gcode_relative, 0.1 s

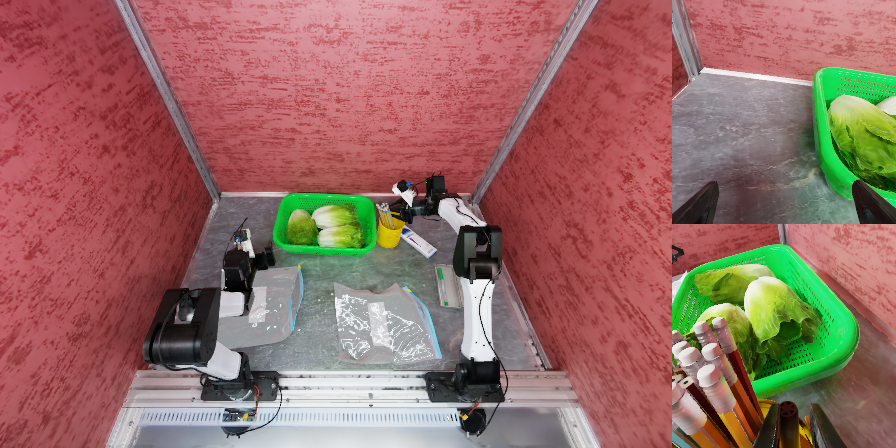R 554 -147 128, 23 89 -39, 94 -30 -14, 21. L 393 316 124, 95 2 -30, 6 -99 12, 93. Camera -120 49 882, 63 0 -78, 0 -100 1

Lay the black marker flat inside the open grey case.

T1 G91 G1 X-1.1 Y1.7 Z2.3 A0.4 B-0.4 C0.1 S0.0
